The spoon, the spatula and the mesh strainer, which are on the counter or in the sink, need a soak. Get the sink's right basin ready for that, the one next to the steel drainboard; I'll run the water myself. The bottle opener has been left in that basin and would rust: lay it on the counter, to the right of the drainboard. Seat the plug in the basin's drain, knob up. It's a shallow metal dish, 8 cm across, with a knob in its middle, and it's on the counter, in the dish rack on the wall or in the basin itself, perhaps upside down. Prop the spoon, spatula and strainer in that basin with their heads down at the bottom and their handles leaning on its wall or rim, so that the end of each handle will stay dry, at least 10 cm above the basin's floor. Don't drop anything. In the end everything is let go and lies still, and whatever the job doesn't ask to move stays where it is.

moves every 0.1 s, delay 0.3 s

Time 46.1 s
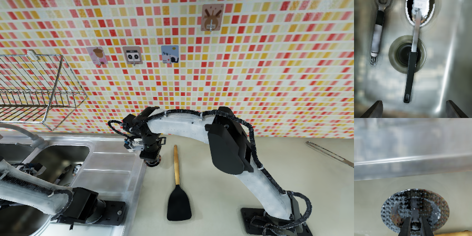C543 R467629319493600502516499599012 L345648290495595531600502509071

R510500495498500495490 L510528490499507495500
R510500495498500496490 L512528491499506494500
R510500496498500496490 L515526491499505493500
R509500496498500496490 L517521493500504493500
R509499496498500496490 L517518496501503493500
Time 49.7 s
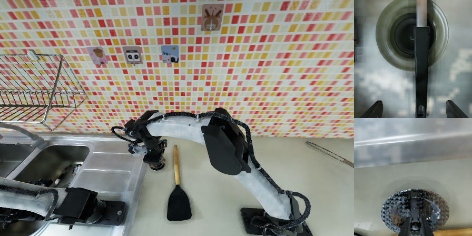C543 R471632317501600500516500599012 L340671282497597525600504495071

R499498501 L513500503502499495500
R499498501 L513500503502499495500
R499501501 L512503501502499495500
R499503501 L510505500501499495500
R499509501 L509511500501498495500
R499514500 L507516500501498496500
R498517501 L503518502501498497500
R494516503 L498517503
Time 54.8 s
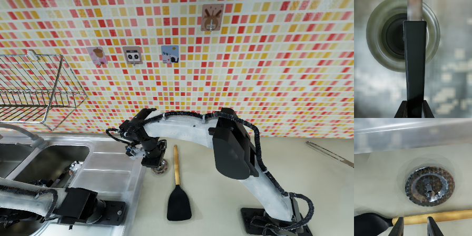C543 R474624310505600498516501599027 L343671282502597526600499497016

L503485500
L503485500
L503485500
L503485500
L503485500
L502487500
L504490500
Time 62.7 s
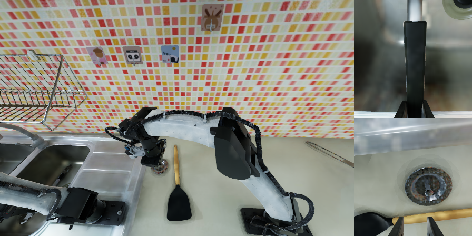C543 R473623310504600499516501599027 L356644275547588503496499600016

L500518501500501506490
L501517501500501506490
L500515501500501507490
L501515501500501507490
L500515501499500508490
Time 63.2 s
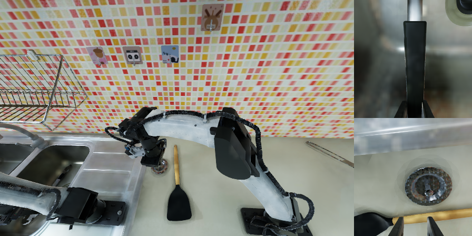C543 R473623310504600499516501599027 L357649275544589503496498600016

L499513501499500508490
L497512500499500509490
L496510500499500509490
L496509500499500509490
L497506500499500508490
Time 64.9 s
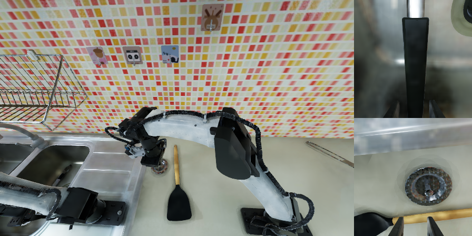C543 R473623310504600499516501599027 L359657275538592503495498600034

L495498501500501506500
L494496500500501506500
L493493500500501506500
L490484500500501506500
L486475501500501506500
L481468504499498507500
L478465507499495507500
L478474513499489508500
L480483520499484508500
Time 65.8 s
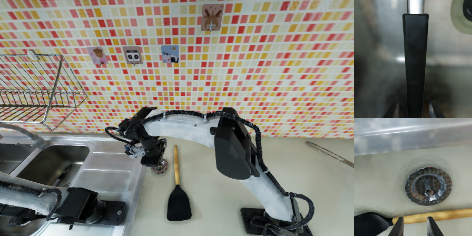C543 R473623310504600499516501599027 L358655275538593503495499600034

L481494526500479510500
L478499531501476512500
L471504533502473514500
L467508533502472516500
L467511533503471516500
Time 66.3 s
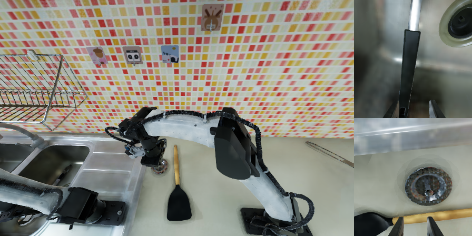C543 R473623310504600499516501599027 L352650279533594504479503598034

L468513533504471516500
L470516532504470515505
L471517532505470514505
L470518532505470514507
L470520531506471513505
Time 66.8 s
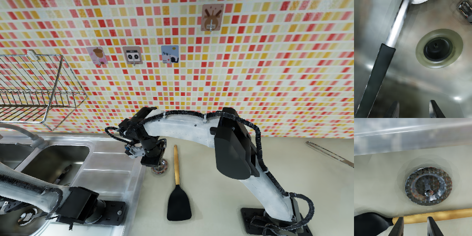C543 R473623310504600499516501599027 L344653288518598510448500586035

L471520530506471513507
L471519530506471513505
L471518529507471513505
L471517529507471514500
L472516527507471514500
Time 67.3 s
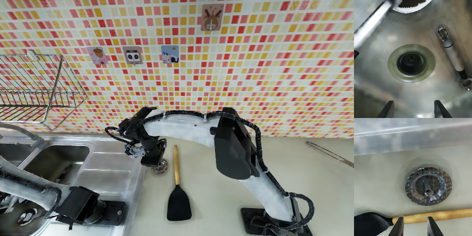C543 R473623310504600499516501599027 L336659296502599514422493563046

L473514525507472514500
L476510519505479512500
L477509514504483512500
L479509511503486511500
L481509511502488511500
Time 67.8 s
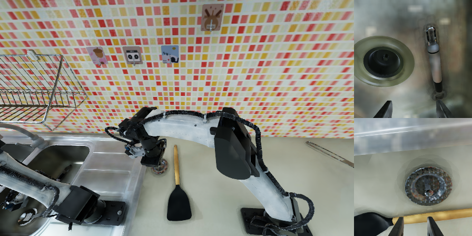C543 R473623310504600499516501599027 L331666305489598518407484533049

L484508509502491509500
L486507508501494509500
L486507507501496508500
L486507507501497508500
L487506507501498508500
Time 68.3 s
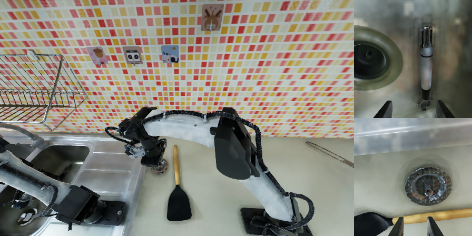C543 R473623310504600499516501599027 L327669308482597518404479518049

L485503508501499509500
L484501508500500509500
L485500508500501509500
L485499507500501509500
L484497507501501509500
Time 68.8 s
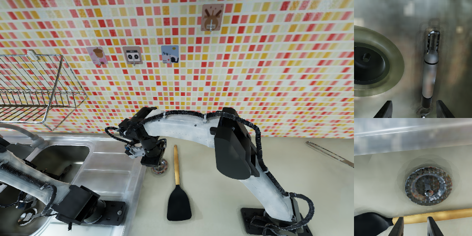C543 R473623310504600499516501599027 L327672308482597518403479513049

L484497507501501509500
L485497507501501509500
L485497507501501508500
L485497506501501508500
L486497506501501508500
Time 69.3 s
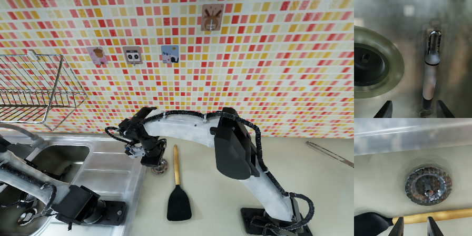C543 R473623310504600499516501599027 L327673309482597517403479514049

L486497506501501508500
L486497506501501508500
L486497506501501508500
L486497507501501508500
L487498506500501508500
L489498505500501506500
L491499504500500505500
L492499503500500504500
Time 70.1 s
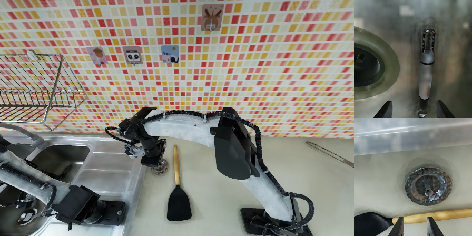C543 R473623310504600499516501599027 L326673309479596518404477514049

L492498503500500505500
L492498503501500505500
L492498504501500505500
L493498504501500504500
L493498503501500504500
L494498503500500504500
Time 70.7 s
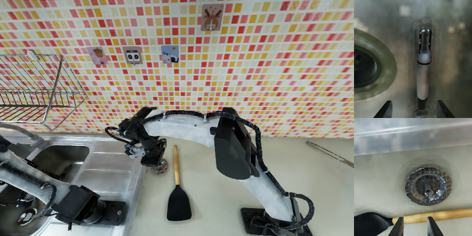C543 R473623310504600499516501599027 L325673309478596517404475514049

L494498503500500504500
L494498503500500504500
L493498503501500504500
L493499504501500504500
L494501505501500503500
L494504507500499503500
L493507509500498503500
L491508511501498503496
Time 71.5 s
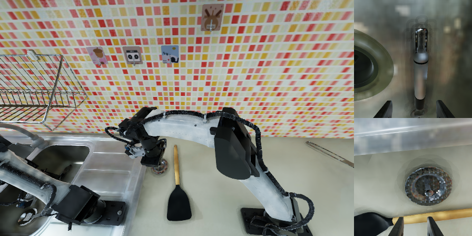C543 R473623310504600499516501599027 L324673310477596517404474514049

L488507511501497504500
L488505508501498504495
L488504506501498504500
L489504505501499504500
L489505505501499504500
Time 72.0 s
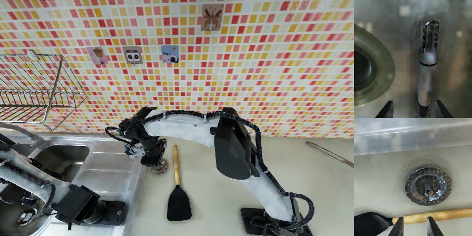C543 R473623310504600499516501599027 L325677312478596516404475512046

L489504505501500504495
L489503505501500504495
L490501505501500504500
L490500505501500504500
L492500504501500503500
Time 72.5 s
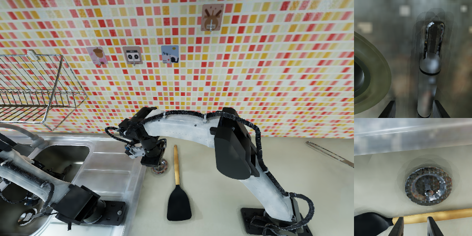C543 R473623310504600499516501599027 L324680312477596516404475511041

L493500504501500503500
L494501503
L494501503
L494501503500500503460
L494501503500500503460
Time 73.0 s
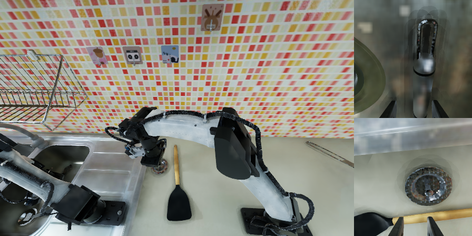C543 R473623310504600499516501599027 L323680313476596517404474511040

L494500503500500503484
L495500503500500503485
L495500503500500503485
L495500503500500502485
L496500502
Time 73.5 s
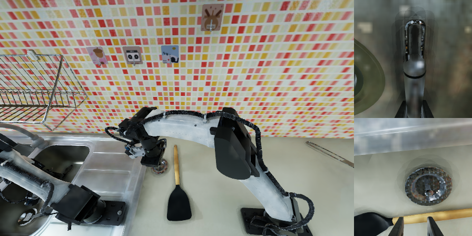C543 R473623310504600499516501599027 L322680313476596516404474511016

L496500501
L497500501
L497500501
L499494501
L500488501
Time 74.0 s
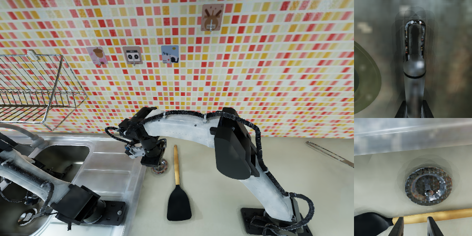C543 R473623310504600499516501599027 L322680313475595516404473511016

L503475500
L506462500
L507457500
L503456501
L501468501
L505481499
L507488498
L505488498
L503487499
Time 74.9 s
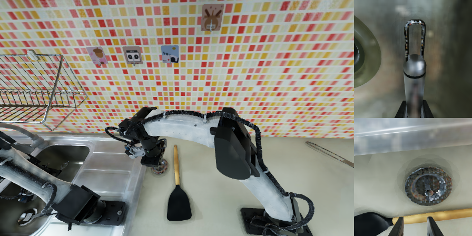C543 R473623310504600499516501599027 L322670314473595517405471511016

L502486499
L502486499
L502486499
L502486499
L502486499
L502486499
L500487500
L498490501
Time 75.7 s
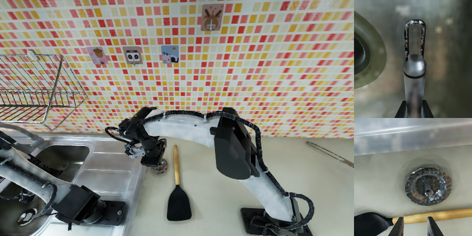C543 R473623310504600499516501599027 L324671314475595516404473511016

L499495501
hold
hold
hold
hold
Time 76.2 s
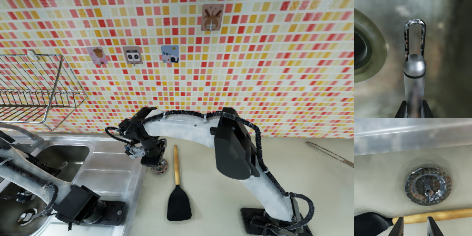C543 R473623310504600499516501599027 L324668314474595516405472511016

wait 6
R504499502500502499500 L504496498501502500490
R508498503500504499500 L507491497502503501490
R517495505500509498500 L516480495504507501490
R526492505500514497500 L520471496506511503490
R527489507500515497500 L518472498507512503490
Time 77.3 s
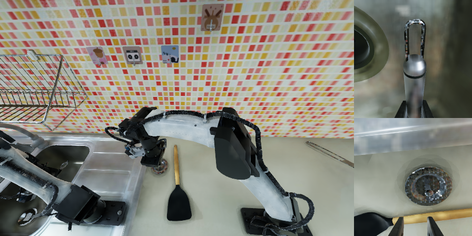C543 R473623310504600499516501599027 L325667313474595516405472511016

R527479510502517500500 L519472500508513503490
R527471510503518501500 L522473500509514503490
R532470508503519501500 L529471500509516502490
R525474507503515501500 L522477502508514502490
R527477506502516500500 L522476505508514503490
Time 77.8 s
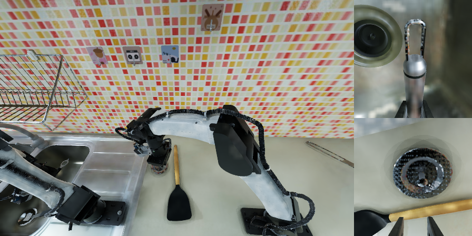C543 R481626312510599495529502596027 L333656311472594522407468519016

R529479505502516499500 L526477506508515503490
R535479504501518498500 L533474506509517503490
R529479504502515499500 L524478507508514502490
R530478503502516499500 L526480509508515503490
R532478502502517499500 L532482510507517503490
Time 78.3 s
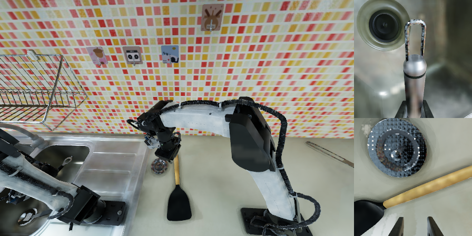C543 R490622315511599494546500589027 L344645310472591531412462529016

R537479501501519498500 L540479510507519503490
R530480501502515499500 L530483510507515502490
R531480501502516498500 L531485512507517503490
R534481499502517498500 L537490512506518502490
R539481499501519497500 L545488512506521503490
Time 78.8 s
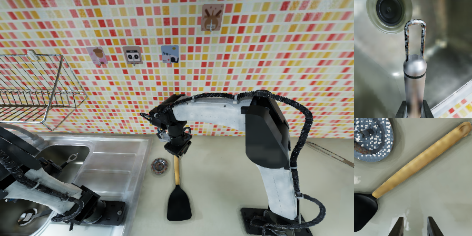C543 R499619318512599492562499578027 L355636310471587540420455539016

R544479500502521497500 L547487513507522504490
R544479500502522497500 L547490513507523504490
R541481498502521497500 L545494512506522503490
R543482497502521496500 L546497511505523503490
R544483496502522496500 L547497511506523503490
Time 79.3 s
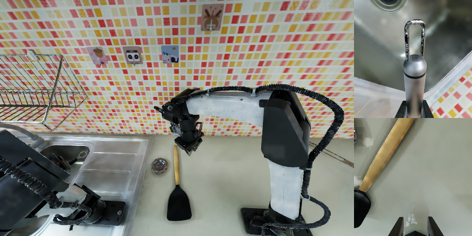C543 R510616320513599490577497564027 L369630312473583549432447551016

R541484495502520496500 L541498510505521502490
R543484495503521496500 L542499509505522502490
R546484494503523495500 L544500509505524502490
R540486493503519495500 L538500508504521502490
R543485493503521495500 L540499508504523501490
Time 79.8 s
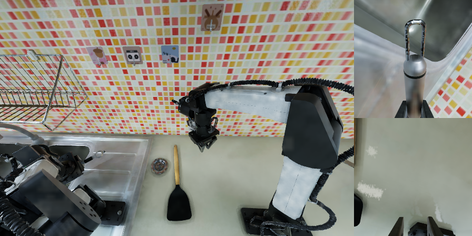C543 R524613321512598487590494543027 L385629315480579558450441563016

R546486492503522494500 L543499509503524501490
R540488492503518495500 L535500507503520500490
R543487491503520494500 L536499507502521500490
R544488490503522494500 L536498506500522501490
R551488487503526493500 L544497506499527501490
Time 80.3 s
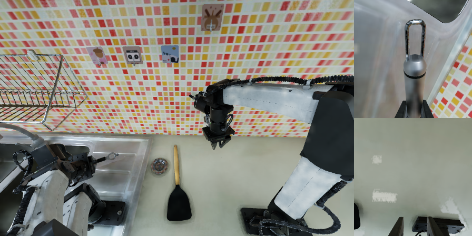C543 R537610322511598485598492518027 L400629317492576564472436572016

R555488487504528492500 L544496503498527502490
R554488485504528492500 L539494501498525503490
R552490484503528491500 L537491501498524503490
R551491484503528491507 L535488500498524503490
R550492483502528491507 L535485500498523504490
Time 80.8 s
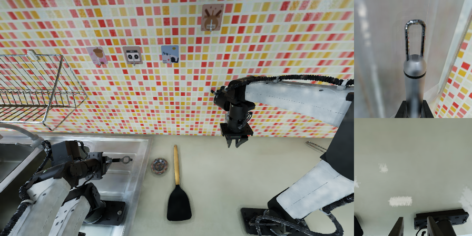C543 R553608321510598485599488488027 L417629318513577562498438578016

R548492482502528491509 L534485497497523504490
R548492482502527491505 L535487494496522504490
R546492482502527491507 L533489491496521504490
R546492482501527491505 L533490489496521504490
R545492482501527491507 L532491487496521503490
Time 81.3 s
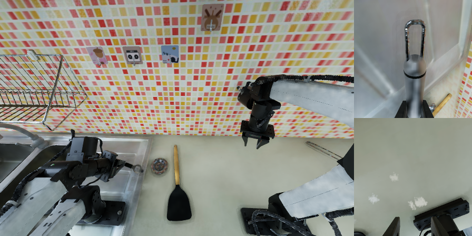C543 R571607320510598484586484453037 L434629314530582549531443576016

R544492482500527491505 L531491485496521503490
R543492482500527491507 L531492481496521504490
R543491483500527491505 L531492479496521504490
R543491486500527491507 L529492476496521504490
R544490488499527490505 L528492475496520504490
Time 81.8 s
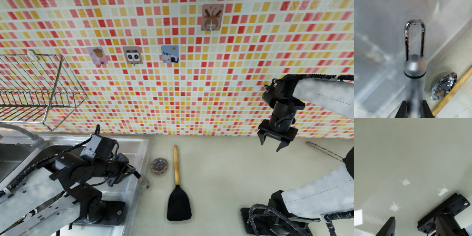C543 R588606318509598482563480425048 L447629306539587530559451565016

R544491490499527491507 L527492472496521504490
R545493490498528491505 L527492470496521504490
R544494488498528492507 L525492468496521504490
R544494489498527491505 L524492466497520504490
R531494490497519493500 L519492478498513502490
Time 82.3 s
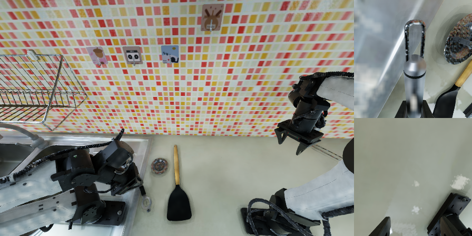C543 R604605315508598480531479407059 L457629292540591510581460543016

R531494490497519493505 L518492477498512502490
R533494489498520493505 L519492474498513502490
R530494489498518493500 L518492476498513501490
R534495487497521493505 L519493472497514501490
R537496487497522493500 L519494469497514501490
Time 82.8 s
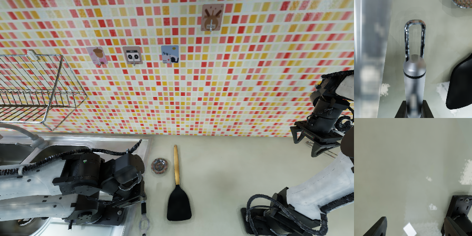C543 R618605314507597478502478403068 L463628279535594497592466520016

R530496488497518494500 L520492474498512500490
R532497484497520493500 L520496479498509498490
R534497485498522493500 L520501483498506497490
R543497484498526492506 L520507487498504496490
R548499481498529492506 L518513491498503497490
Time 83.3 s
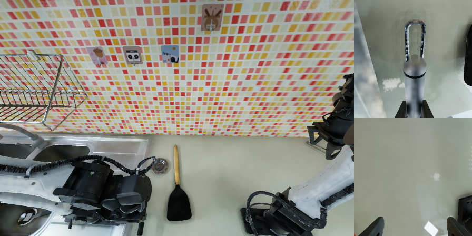C543 R631605312504597477477478405073 L465629267526596487596474500016

R532498484497520493500 L515512496499500497490
R530498484497520493500 L511514497
R533498483498522493500 L511515497499500497490
R529498485498518494500 L511513498
R531501480497521494500 L510511499
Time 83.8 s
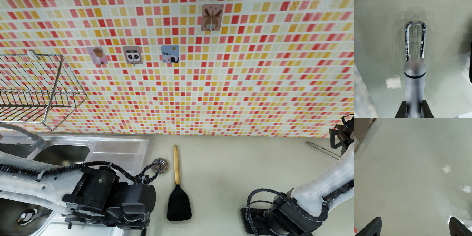C543 R646607309503597477450481416079 L467632264526595485596473496016

R532501480498522494500 L512508499
R527499485498518494500 L510507499
R527500481498519495500 L509506499
R524501482498518495500 L508505499
R526501483498518495500 L508505499
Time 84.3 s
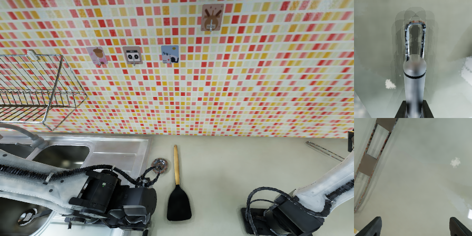C543 R658608305503598478430486429079 L468636264527595485596472496016

R518501484497514496500 L507505499
R514500486497512497500 L507504499
R512499487497510497500 L507503499
R513498487498510497500 L506503499
R511499486497510498500 L506503499
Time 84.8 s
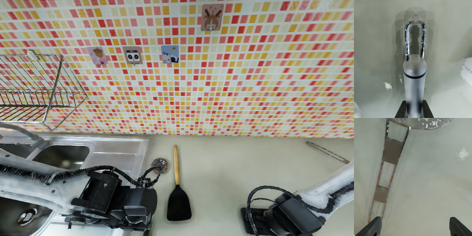C543 R667610301503598479418490444079 L468637264528595485596471496016

R509499487497509498500 L506504499
R507499489497508498500 L506503499
R506499489497507499500 L506503499
R507498488497508498500 L506503499
R506498488497507499500 L506504499
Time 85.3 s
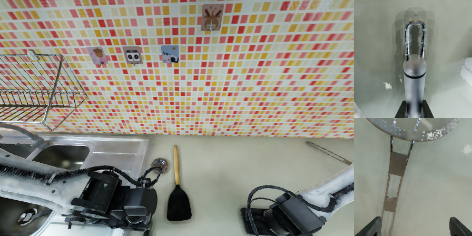C543 R672611300504598480413493452079 L468637264528595485596471496016

R503498489497505500500 L506504499
R501498491497504500500 L506503499
R499498492497503500500 L505502499
R498498492497503500500 L504502499
R498498492497503500500 L504502499
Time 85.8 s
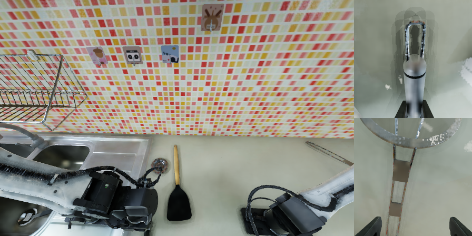C543 R675611299504598480410495456079 L469637264528595485596472496016

R498498492497503500500 L504502499
R498498492497502500500 L504502499
R498498492497502500500 L504502499
R498498492497502500500 L504502499
R498498492497502500500 L503501499
R498498492497502500500 L503500499
R498498492497502500500
R498498492497502500500
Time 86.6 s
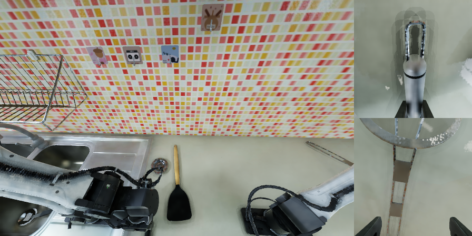C543 R675611299504598480410495457079 L469638264528595485596471496016

R498498492497502501500
R497498494497501501500
R498498496
R499499498
hold
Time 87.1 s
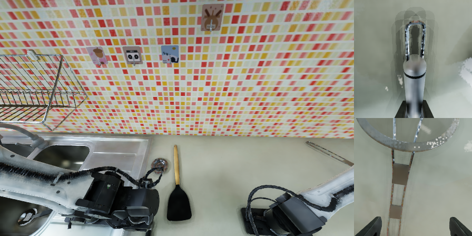C543 R675611297504598479409495458079 L470638264528595485596471496016

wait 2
R504500497500502499500 L500499500499500500520
R508501495500505498500 L500500500499500500520
R515505491501509497500 L500500500499500500517
R522509489501512496500 L496502500
R522515490501511496500 L493500500500500503500
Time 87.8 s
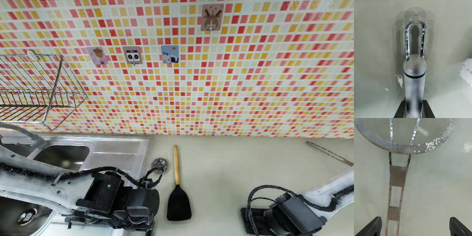C543 R675611296503597478409494459079 L471638264529594485595470496025

R519517492502509497500 L493498501500500503500
R514514497502505496500 L490490503500500503500
R513511502502503496500 L489482504
R510509504502501496500 L489472511500501504500
R508509504501500497500 L491465517502501505500
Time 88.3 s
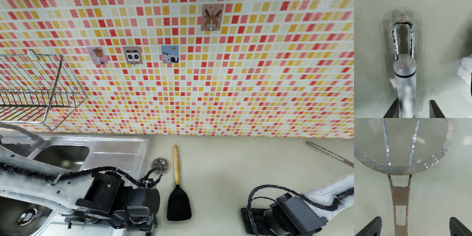C543 R679614291501597477404494471079 L471637263530594485595469496034

R508509504 L493469528504503508495
R508507504 L491476534505505511495
R507506504 L489485531504506512500
R507506504 L490492531504508513500
R507506504 L492494533504509513500
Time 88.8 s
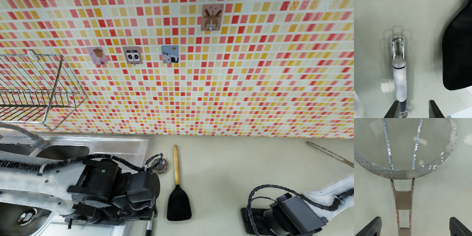C543 R680615291502597478404496473079 L472627271530595489595470499032

R507506504 L496493538504509512500
R507506504 L496492542504509511500
R507506504 L495492542504509511500
R506506504 L493493543505509512500
R504506503 L492494544504509512500
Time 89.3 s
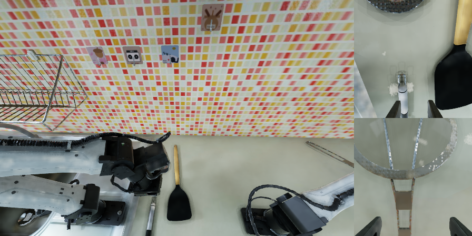C543 R680615291502597478404496473079 L474625286519598493598481496030

R502504502 L490495542504509512500
R501503501 L489495537503509511500
R500503501 L488496525502508510500
R500503502 L487498520501507509500
R500502502 L487499516500506509500
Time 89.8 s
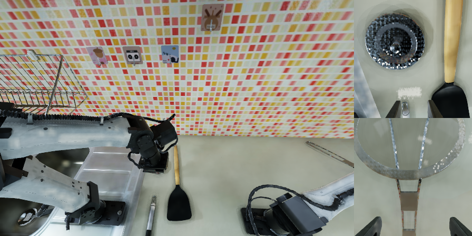C543 R682616291505598479404498473079 L476623304510599497599490491030

R500502501 L487500516500505508500
R500502501 L489500514500504507500
R500502501 L489499511500503507500
R500502502 L490498507500503506500
R500502501 L491500505500503506500
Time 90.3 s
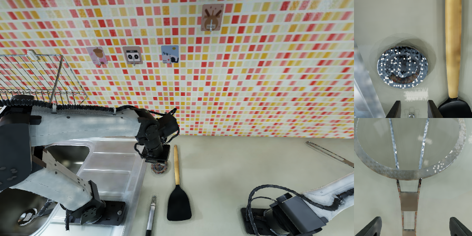C543 R682616291505598479404498473079 L475624313505600499599495486030

R500502502 L490502505499502505500
R500502501 L491504505499502505500
R500502501 L491504505500501505500
R500502501 L493503504500501504500
R500502502 L493502503500501503500
